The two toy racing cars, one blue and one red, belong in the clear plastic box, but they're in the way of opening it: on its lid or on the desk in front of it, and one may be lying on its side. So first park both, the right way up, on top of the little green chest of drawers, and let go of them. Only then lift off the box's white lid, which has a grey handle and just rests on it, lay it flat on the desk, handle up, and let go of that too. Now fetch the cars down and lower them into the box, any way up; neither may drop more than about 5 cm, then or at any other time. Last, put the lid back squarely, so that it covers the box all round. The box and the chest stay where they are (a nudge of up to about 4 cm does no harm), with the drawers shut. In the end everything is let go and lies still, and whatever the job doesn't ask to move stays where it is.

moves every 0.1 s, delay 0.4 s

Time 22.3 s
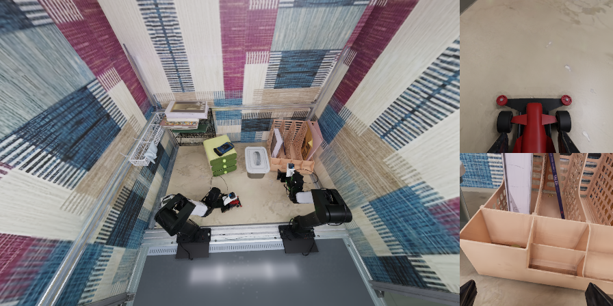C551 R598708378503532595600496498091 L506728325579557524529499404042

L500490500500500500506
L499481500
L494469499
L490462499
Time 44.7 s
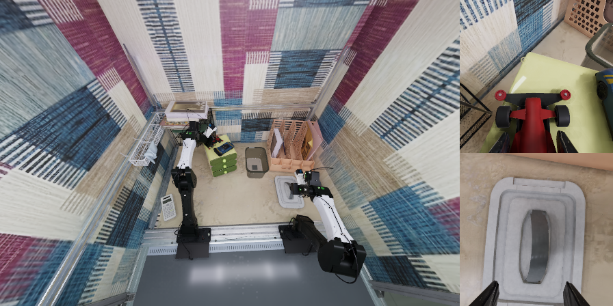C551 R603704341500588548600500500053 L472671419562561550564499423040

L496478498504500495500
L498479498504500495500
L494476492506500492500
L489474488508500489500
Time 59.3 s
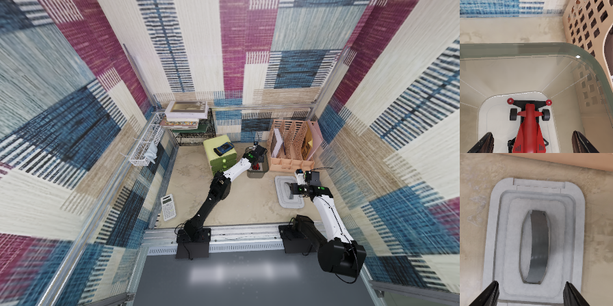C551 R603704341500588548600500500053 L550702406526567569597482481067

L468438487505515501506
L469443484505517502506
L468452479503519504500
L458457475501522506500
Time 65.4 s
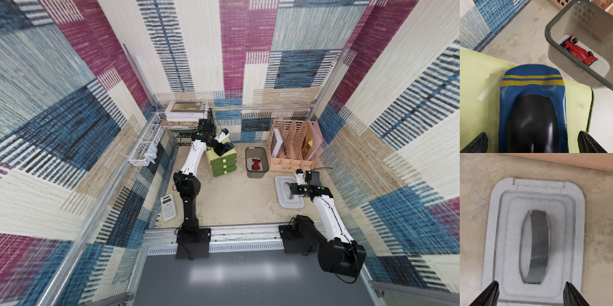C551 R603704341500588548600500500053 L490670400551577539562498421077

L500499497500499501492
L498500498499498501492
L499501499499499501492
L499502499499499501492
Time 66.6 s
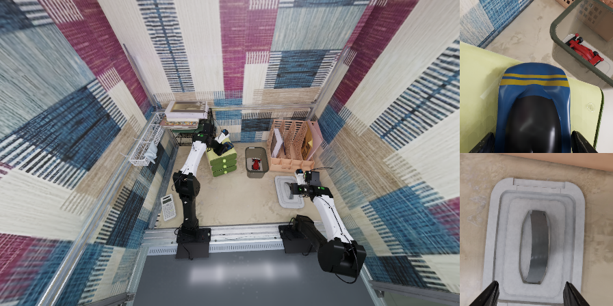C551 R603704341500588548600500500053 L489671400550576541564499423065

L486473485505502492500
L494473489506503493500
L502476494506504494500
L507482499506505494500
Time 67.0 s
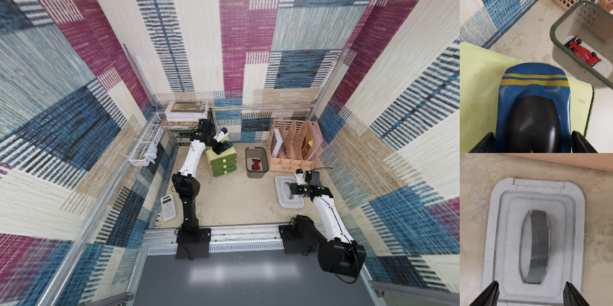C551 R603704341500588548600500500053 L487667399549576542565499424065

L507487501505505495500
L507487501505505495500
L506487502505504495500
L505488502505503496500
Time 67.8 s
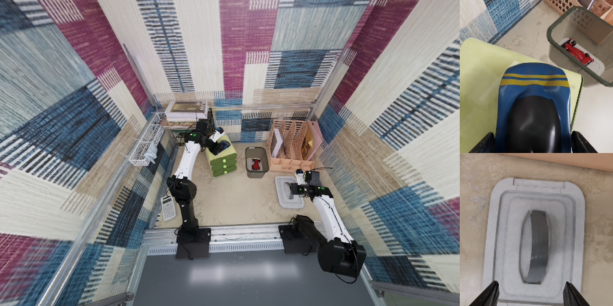C551 R603704341500588548600500500053 L484662395553573543565498424065

L499498500
L499498500
hold
hold
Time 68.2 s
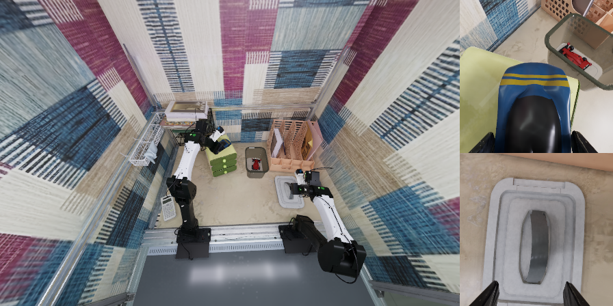C551 R603704341500588548600500500053 L484660395555571544563498423065

hold
L512501501500496499500
L524502502501491499500
L536505503501487498500
L545508503501484498500
L546509508502481497500
L527508512502482498500
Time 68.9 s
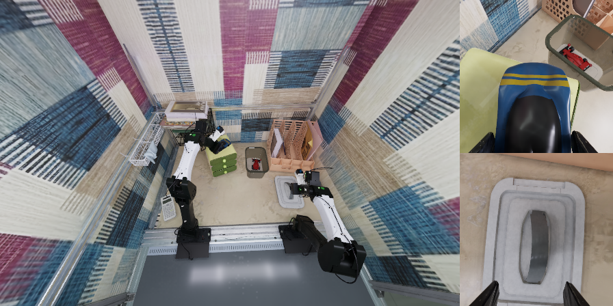C551 R603704341500588548600500500053 L485659396555570545564499424065

L524507514502480498500
L527506514503479498500
L534507514503477498500
L529510511502482498500
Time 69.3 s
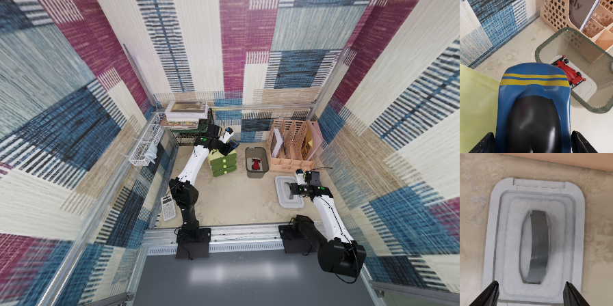C551 R603704341500588548600500500053 L501661393552569550570498429065

L531516513501481498500
L531522517500479499500
L535527520500476500500
L529524518500480500500
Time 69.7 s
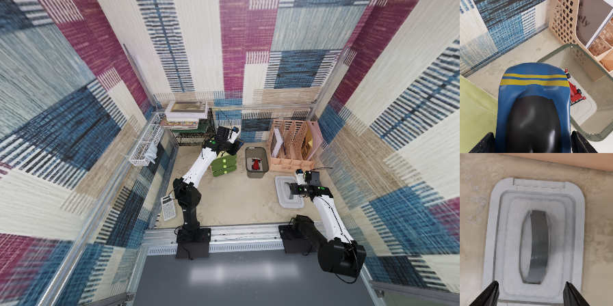C551 R603704341500588548600500500053 L511659394546566559580498440065

L530525515502481499500
L528524515503480499500
L532525517504478498500
L525523518504481499500
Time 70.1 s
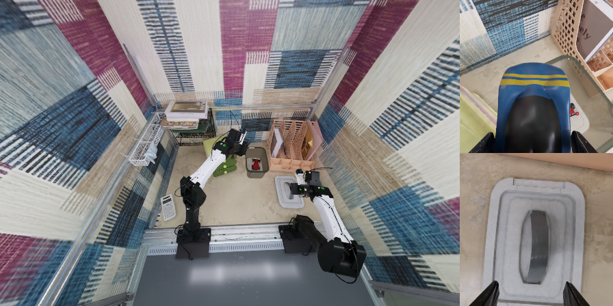C551 R603704341500588548600500500053 L522662394540565565587497451065

L525531514503482500500
L524535512503482500500
L527538514504480500500
L521533512503483500500
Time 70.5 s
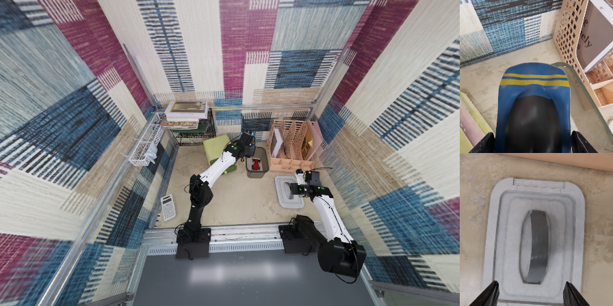C551 R603704341500588548600500500053 L532666395533564570592495462065

L520538510502484500500
L517541509502484501500
L517540510502484501500
L512549509500486502500
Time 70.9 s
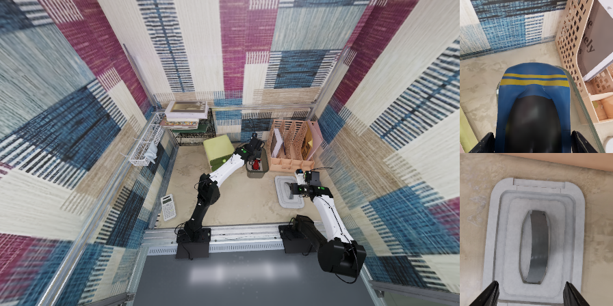C551 R603704341500588548600500500053 L541674397526563574596494472065

L506557506497488504500
L499550505496490505500
L496553506495491506500
L495557506494492506500
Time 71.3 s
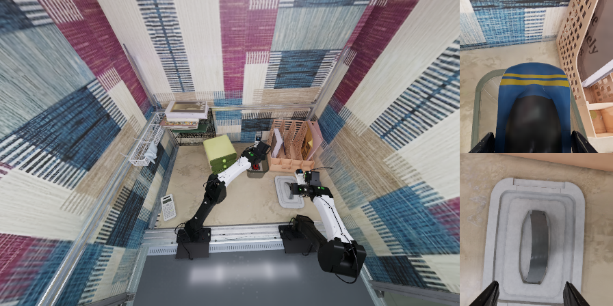C551 R603704341500588548600500500053 L548682398521562576598491481065

L494549505495493506500
L495552503494494506500
L495551502494494506500
L494550503494494506500
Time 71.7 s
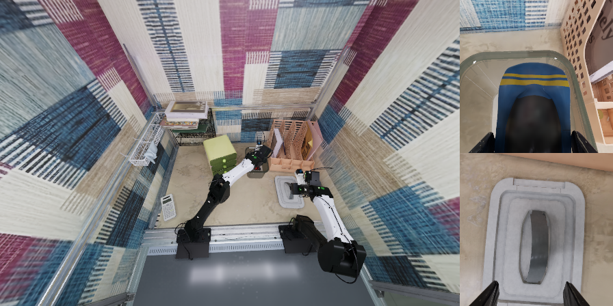C551 R603704341500588548600500500053 L550693399517566573598490485065

L493546503495495506500
L492543502495495506500
L492539502495495506500
L492539502495495506500
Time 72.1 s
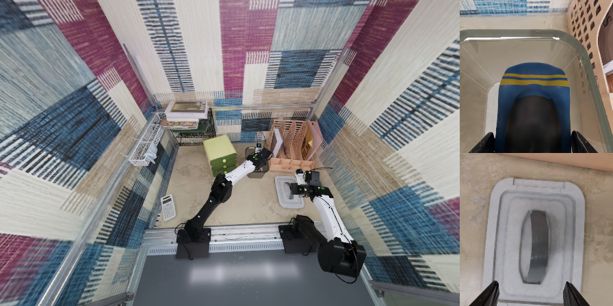C551 R603704341500588548600500500053 L551702399516569571599491487065

L492539501496496506500
L491537499496496507500
L490536499496496507500
L491538499496496507500
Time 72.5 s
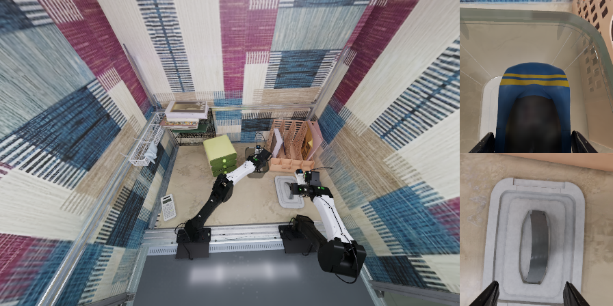C551 R603704341500588548600500500053 L551707399515571568599490489065

L491541499496495507500
L490541500496495508500
L490538500496496508500
L490533500497496507500
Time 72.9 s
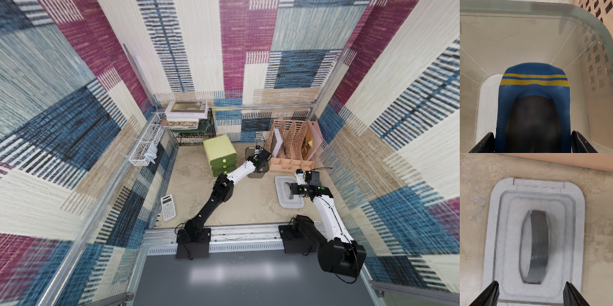C551 R603704341500588548600500500053 L552709400515572567599489489065

L491527500498496506518
L491525500498496506518
L491525500498496506511
L491525500498496507500
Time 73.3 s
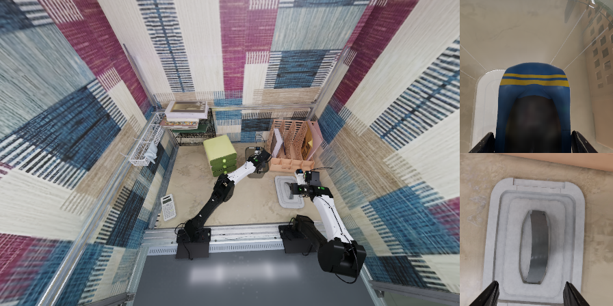C551 R603704341500588548600500500053 L551713399514574566599490489065

L491525498498497507500
L492521497497498506500
L493512496498499504500
L495506497498500503500
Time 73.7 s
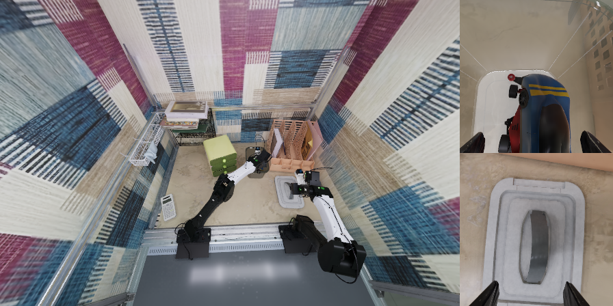C551 R603704341500588548600500500053 L551713400514573566599490491082

L495507497498500503500
L496506497498500503500
L496506497498500503500
L496506497498500503500
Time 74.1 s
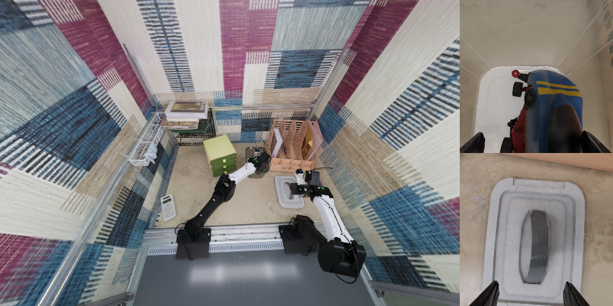C551 R603704341500588548600500500053 L550717400510574566599493493082

L496506497498500503500
L496505497
L497504498
L497504498
L498504498
L500503499
L501501501
L503500502
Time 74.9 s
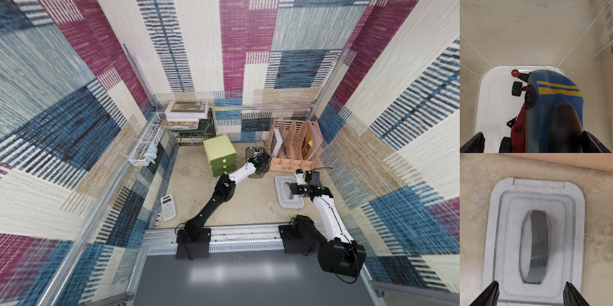C551 R603704341500588548600500500053 L550717400509575566600493493082

L503500502
L503500502
L502500501
hold
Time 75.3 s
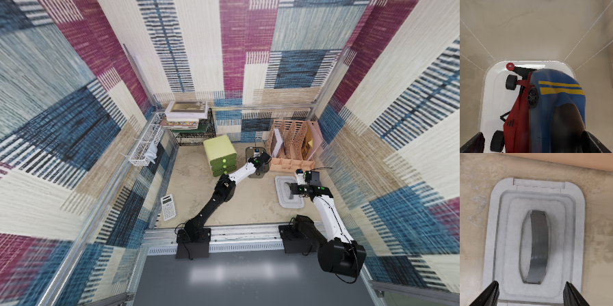C551 R603704341500588548600500500053 L549718399507576564600496494083

hold
hold
hold
L502489500503500499500
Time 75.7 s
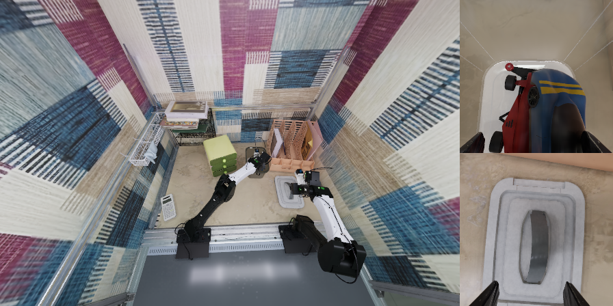C551 R603704341500588548600500500053 L549719399507576565600496494083

L502477500505501499500
L501461498507501498500
L501446497509501498500
L501440497509501498500
L500428498512501496500
L501416496514501494500
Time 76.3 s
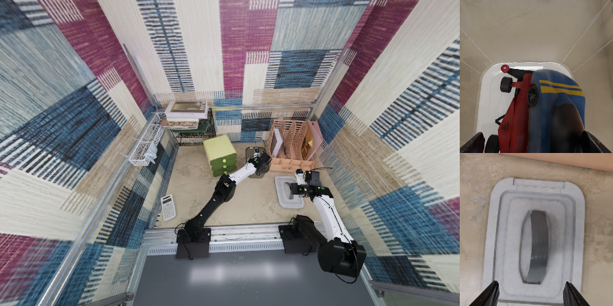C551 R603704341500588548600500500053 L549719400508575566600496493083

L502420497513501493500
L505427502513500491500
L505428500513500491500
L505439499511500492500
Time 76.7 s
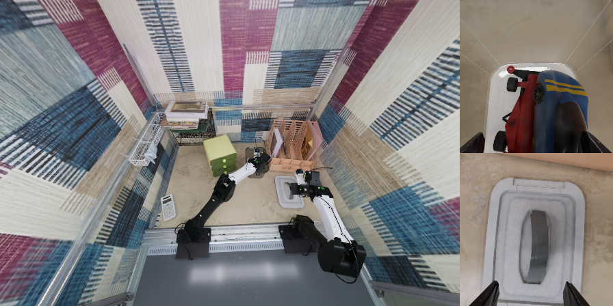C551 R603704341500588548600500500053 L547716398505574567600500491083

L497441487510501492500
L488440477510501491500
L481437470511501490500
L489437481512500489500
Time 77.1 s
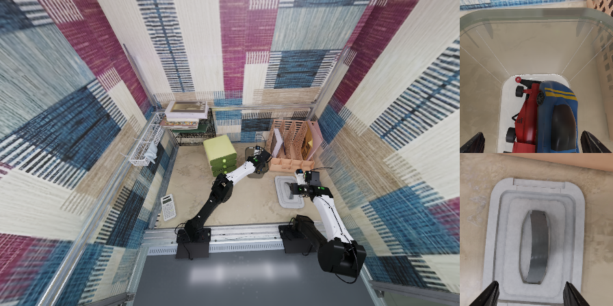C551 R603704341500588548600500500053 L546706398506570571600501491083

L489444484511499488500
L487453481510499489500
L481459472508499490500
L488458477508500490500
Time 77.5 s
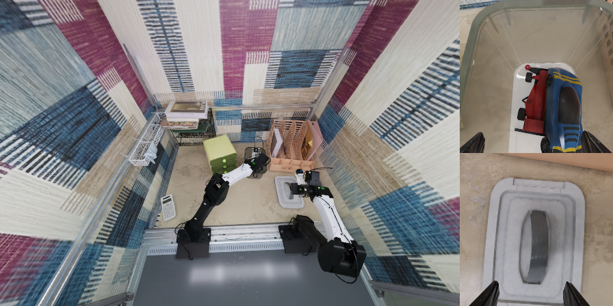C551 R603704341500588548600500500053 L540702389506570571599503489083

L490457478508500488500
L489456477509499487500
L482457471508499488500
L489455478509499488500
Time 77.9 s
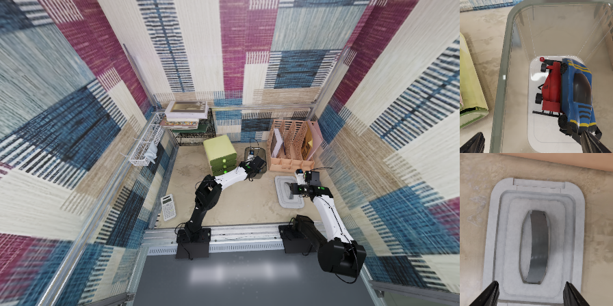C551 R603704341500588548600500500053 L532699382505569573599504489083

R502506504 L489456478509499487500
R503512507500502500500 L487460477508498488500
R504518510 L480465470507498489500
R503517508 L487464478507498489500
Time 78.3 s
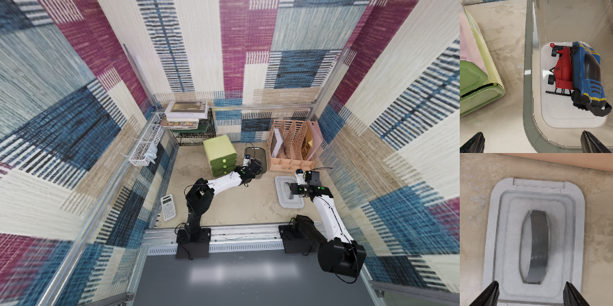C551 R603704341500588548600500500053 L524698373505568573599505488083

R504520510500503500500 L485464477507498489500
R506523514501505500500 L483466476507498489500
R507529516500506500500 L477471469506499490500
R506523513500505500500 L483469476506499490500
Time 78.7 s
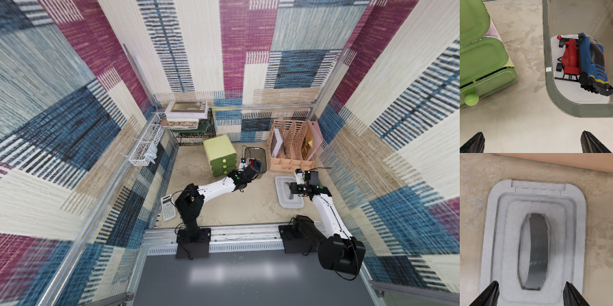C551 R603707343500588548600500500053 L517695364506567574599504488083

R504518510502504500500 L483470476505498490500
R503515507503503499500 L481473474505498491500
R502519504 L475477467504498492500
R502520501 L475477469504498492500
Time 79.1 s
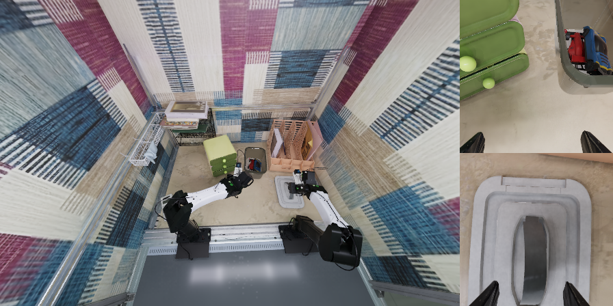C551 R605714346501589546600501497053 L510693355508566575599502488083

R501518501 L477476474504498492500
R501512501 L486480484503498493500
R500508501 L493483492503498494500
R500505501501501500494 L498485497503498494500
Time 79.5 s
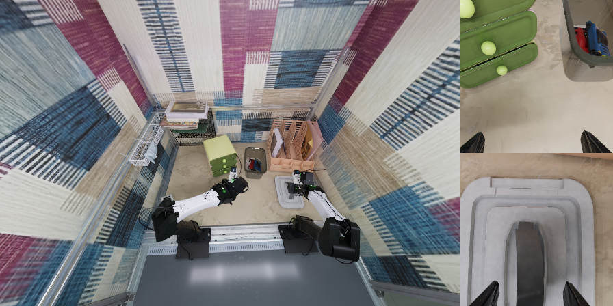C551 R605719347503588547600500495053 L503690346509565576599501488083

R500505499500501501494 L500485498503498493500
R500506497499501501488 L501485498503498493500
R499506497498500501488 L502484498503499493500
R499506497498500501488 L502485499503499493500
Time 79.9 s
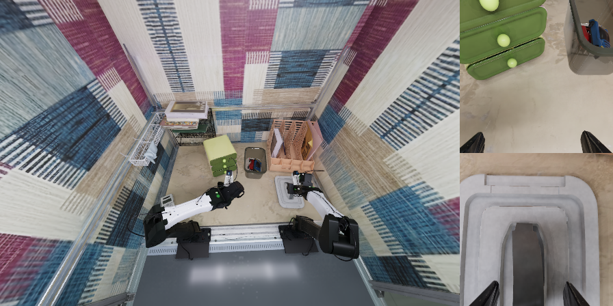C551 R606721348503587549600500494051 L498688341509564576599500488083

R499504498499500500488 L501487500503499495500
R500502499500500500488 L501492501502499497500
R500500500500500500488 L502496501
R500499500500500500488 L503497501
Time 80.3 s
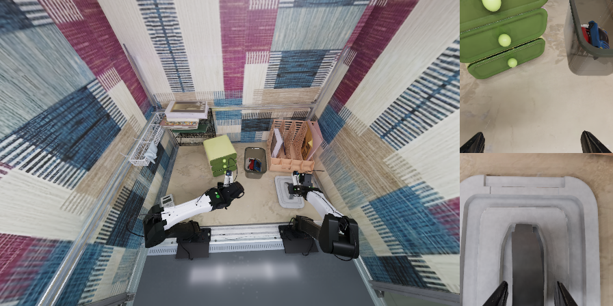C551 R606722348503587548600500494036 L498687341510564577599498489083

R500499500500500500494 L503497501
R500499500500500500494 L503498501
R500491500500500500494 L502498502
R500484500500500500504 L502498502
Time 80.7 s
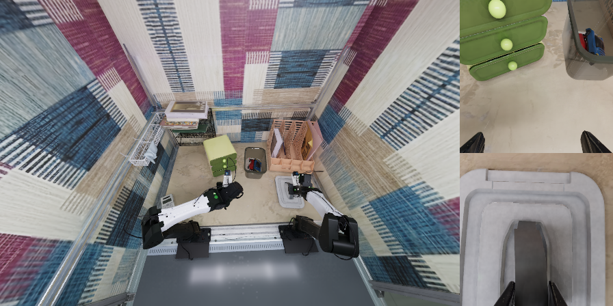C551 R606723348503588548600500494025 L498685341511562578599495490083

R500479500 L502498502
R501477502 L502498501
R501478504
R501481503
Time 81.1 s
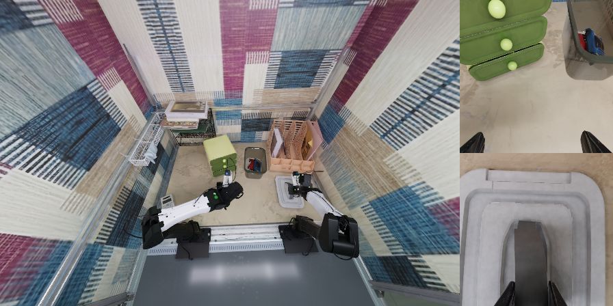C551 R606723347503588547600500494025 L498685341511562578599495490083

R500482503
R500481503
R501480504
R501480504
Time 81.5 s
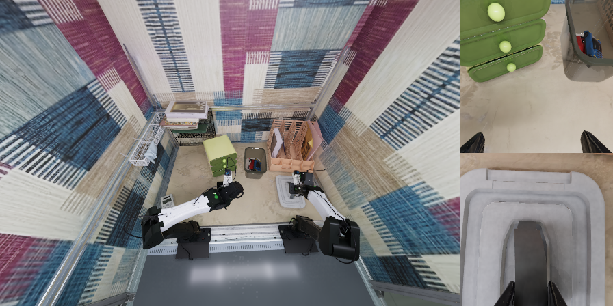C551 R606719347503588547600500494025 L499684341511561578599495490083

R501483504
R501486504
R501488504
R501488505
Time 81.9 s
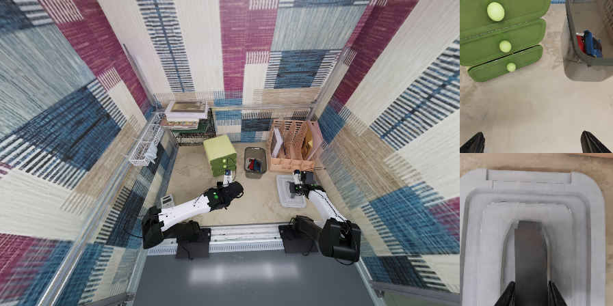C551 R606716347503589546600500494025 L499684341511561578599495490083

R501488506503500499500
R501488506504500499500
R501489506504500500500
R500493503
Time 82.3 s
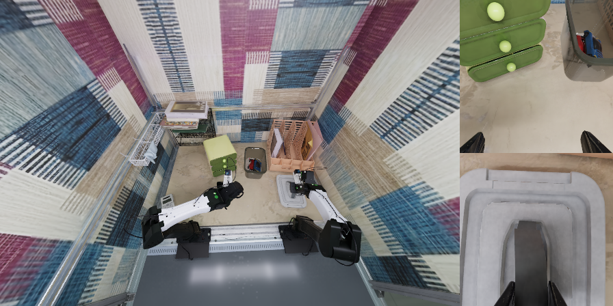C551 R605715346503589545600500494025 L499684341511561578599495490083

R500497502
hold
hold
hold
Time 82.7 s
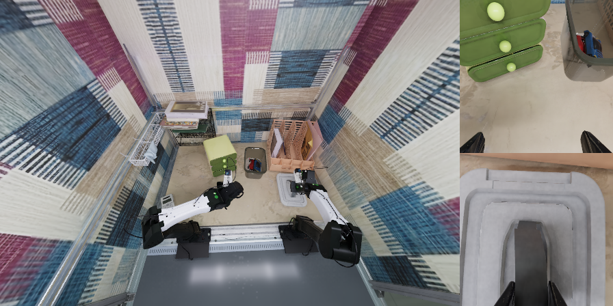C551 R606712348503588548600500494025 L499684341511561578599495490083

R494491501502502499500
R488482503505503498500
R479465505511507497500
R475453506515511496500
R472448508515514496500
R474449509514518496500
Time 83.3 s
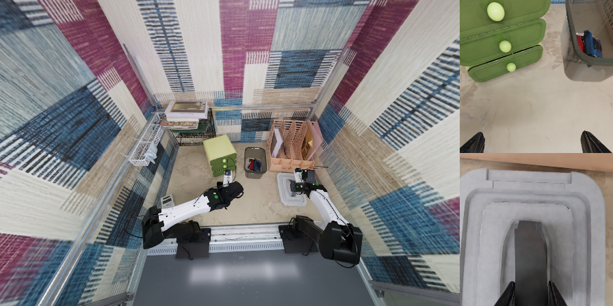C551 R605711348503587549600500494025 L499684341511561578599495490083

R473456512510519496500
R472464515507519496500
R474476517503518496500
R477485518501515497500
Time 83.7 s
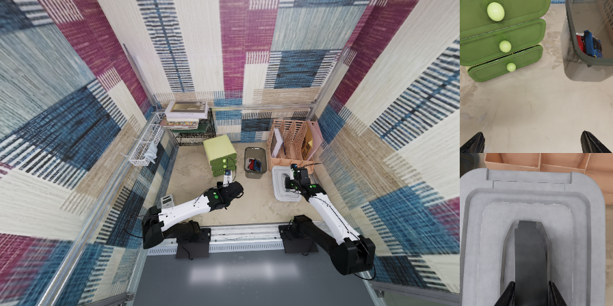C551 R592695351505578562600499494025 L499684341511561578599495490083

R480490516499513497500
R478495517497509498500
R474499518494507499500
R473503518493505499500
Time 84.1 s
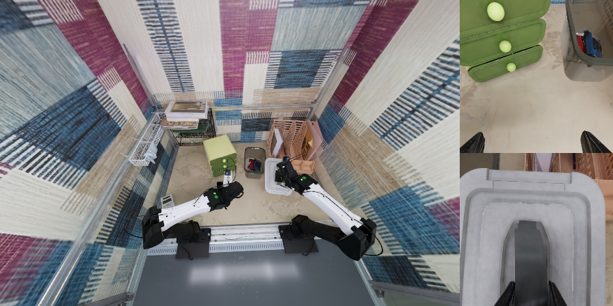C551 R577683356511574566599499485025 L499684341511561578599495490083

R471506518491503499500
R469509517490501500500
R468510516489500500500
R470512520488499500500
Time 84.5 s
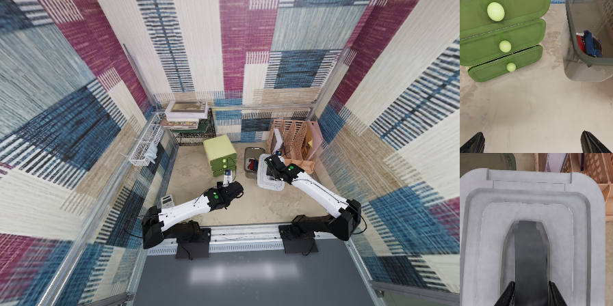C551 R566680363514577563598499479025 L499684341511561578599495490083

R472512524488498500500
R476513525489497500500
R487513529491496499500
R499513534493496498500
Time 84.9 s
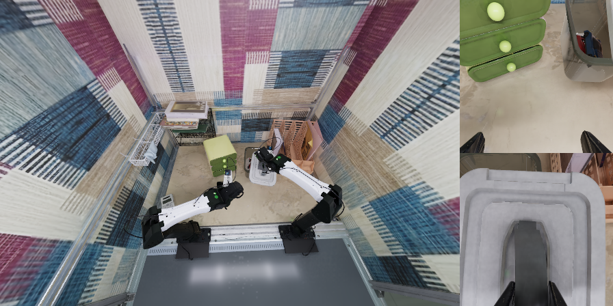C551 R555680371513582556598499479025 L499684341511561578599495490083

R505512536495495497500
R505512525496496496500
R503514519496495496500
R504515517496495496500
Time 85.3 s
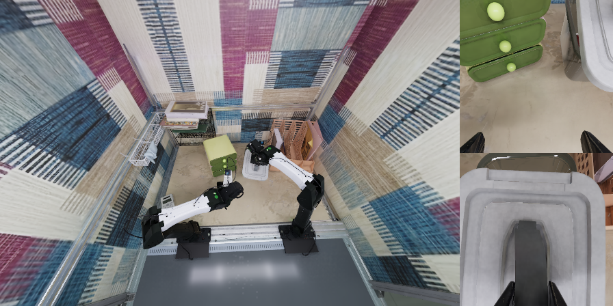C551 R545681381508586550598502481025 L499684341511561578599495490083

R504514519497495496500
R505515518497496496500
R506514515498497496500
R503515510498497497500
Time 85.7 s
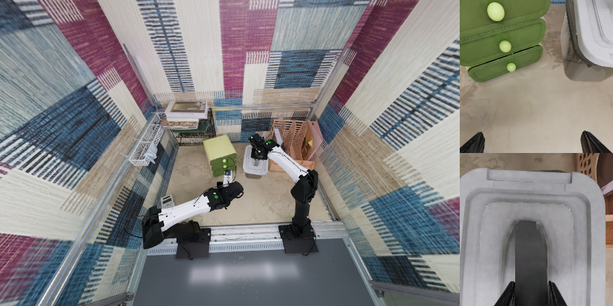C551 R546682390507587549599502483024 L499684341511561578599495490083

R502517507498497497500
R501518507499498497500
R502521507498498497500
R503525506498499497500
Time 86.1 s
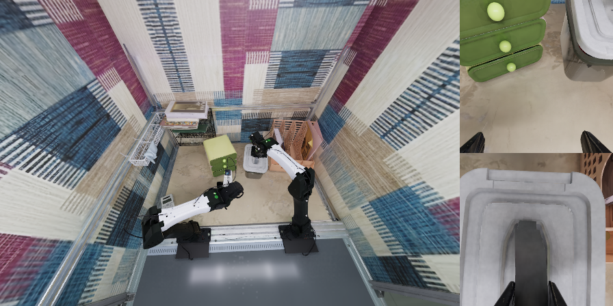C551 R547683395506587549599501486024 L499684341511561578599495490083

R503525504497499496500
R503523503497499496500
R503519503498499497500
R503518503498499497500
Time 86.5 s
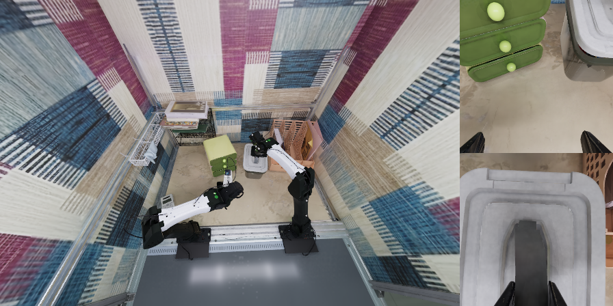C551 R547684396505587550599502487024 L499684341511561578599495490083

R503517502497499497500
R503515502497499497500
R503514501498499497500
R502512500498500497500
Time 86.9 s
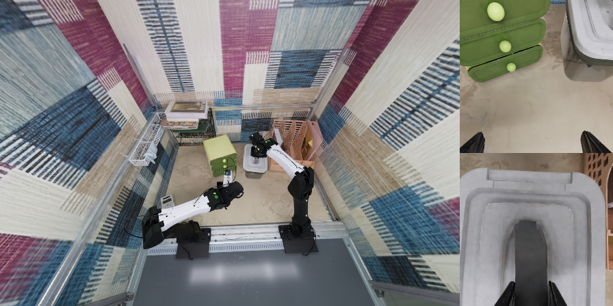C551 R547686397505587549599502487024 L499684341511561578599495490083

R501506500
hold
R501497501
R501495501
